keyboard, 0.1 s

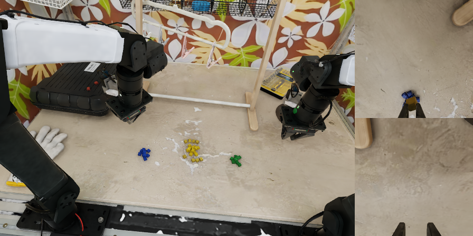R 340 465 398, 0 100 10, 99 1 -13, 23. L -122 432 419, -15 98 15, 69 -1 73, 9. Camera 539, 2 71 71, 100 -3 0

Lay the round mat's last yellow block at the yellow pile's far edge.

R> d8 f1 w5 e3 L> d6 f3 s3 e1 x7
